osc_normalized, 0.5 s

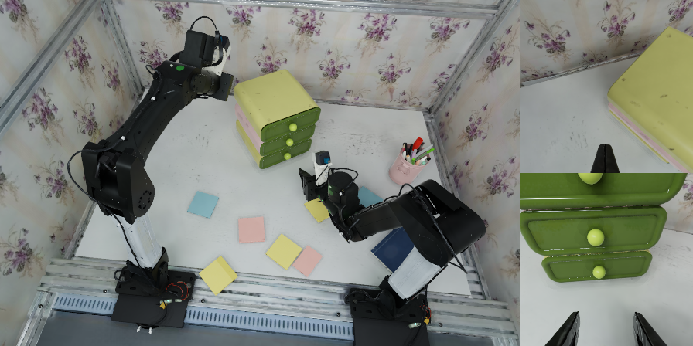R 347 -86 103, 85 42 -30, 44 -90 -1, 44. L 477 182 292, 73 -18 -66, -27 -96 -5, 0. Camera -196 28 875, 56 3 -83, 9 -100 2

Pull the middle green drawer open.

[-0.005, 0.080, 0.009, 0.007, -0.006, 0.048, 0.09, 0.219, -0.353, -0.009, -0.021, 0.014, -0.106, 0.99]
